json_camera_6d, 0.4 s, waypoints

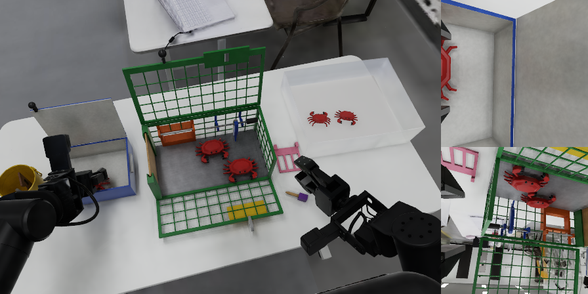R 191 52 780, -55 -56 62, -21 -63 -75, 54. L -355 76 875, -12 -15 98, 98 -18 9, 73. Camera 863, 0 -47 -88
{"right": {"position": [0.191, 0.052, 0.780], "rotation": [-0.811, 0.539, -0.230, -0.206, -0.630, -0.749], "gripper": 0.054}, "left": {"position": [-0.355, 0.076, 0.875], "rotation": [-0.161, -0.972, -0.172, 0.980, -0.178, 0.089], "gripper": 0.073}}

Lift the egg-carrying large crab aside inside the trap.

{"right": {"position": [0.191, 0.052, 0.780], "rotation": [-0.811, 0.537, -0.232, -0.204, -0.631, -0.748], "gripper": 0.054}, "left": {"position": [-0.319, 0.020, 0.800], "rotation": [-0.156, -0.969, -0.191, 0.981, -0.175, 0.088], "gripper": 0.072}}
